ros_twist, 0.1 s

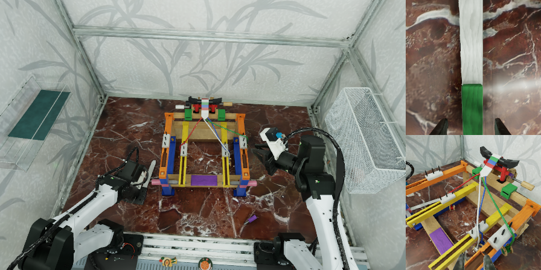R 265 -177 297, 59 72 -37, 77 -64 0, 16. L 177 253 27, 24 -4 -97, -15 -99 0, 43. Camera -155 -23 967, 57 3 -82, 6 -100 0

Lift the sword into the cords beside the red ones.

right_twist: {linear: {x: 0.000, y: 0.000, z: 0.000}, angular: {x: 0.00, y: 0.00, z: 0.00}}
right_gripper: {position: 0.016}
left_twist: {linear: {x: 0.009, y: -0.002, z: -0.028}, angular: {x: 0.00, y: 0.00, z: 0.00}}
left_gripper: {position: 0.043}
